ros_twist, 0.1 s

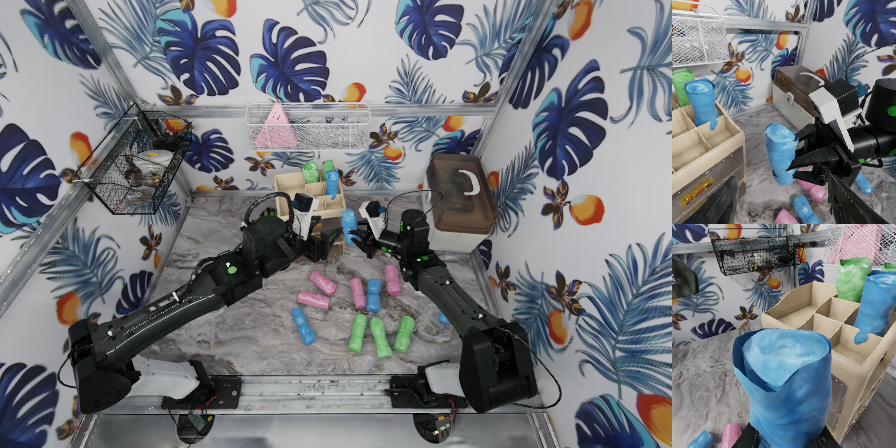R 353 -95 273, 47 87 -16, 87 -49 -8, 27. L 300 -37 357, 70 -67 -23, -65 -74 16, 67. Camera -116 -58 886, 62 0 -78, 0 -100 0

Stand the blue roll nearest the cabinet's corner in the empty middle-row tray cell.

right_twist: {linear: {x: -0.001, y: -0.004, z: 0.000}, angular: {x: 0.02, y: -0.03, z: 0.00}}
right_gripper: {position: 0.000}
left_twist: {linear: {x: 0.000, y: 0.000, z: 0.000}, angular: {x: 0.00, y: 0.00, z: 0.00}}
left_gripper: {position: 0.068}
